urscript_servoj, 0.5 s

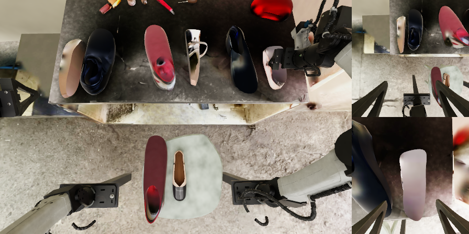R joints -13 116 93 -45 -2 -9, 465 -415 100, 38 -6 -93, -7 -100 3, 94. L joints 12 76 97 -85 5 11, 267 351 313, 45 0 -89, -1 -100 0, 94. Camera 135 2 638, 23 -1 -97, -2 -100 1
servoj([-0.2349, 2.0271, 1.6218, -0.7775, -0.0286, -0.1609]) # right
rq_move(0) # right
servoj([0.2113, 1.3292, 1.7002, -1.4858, 0.0952, 0.1970]) # left
rq_move(1) # left

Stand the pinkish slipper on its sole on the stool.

servoj([-0.2498, 2.1435, 1.5322, -0.5664, -0.0385, -0.1722]) # right
rq_move(0) # left
